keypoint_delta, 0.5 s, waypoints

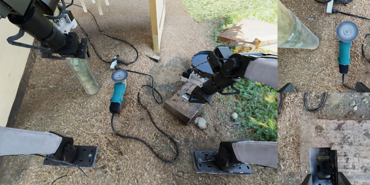R 238 448 308, -29 94 18, 67 7 74, 37. L -236 253 363, 2 88 47, 100 1 -6, 92. Camera 586, -2 79 61, 100 2 0

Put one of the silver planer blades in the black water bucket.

R600488645523502552531497507
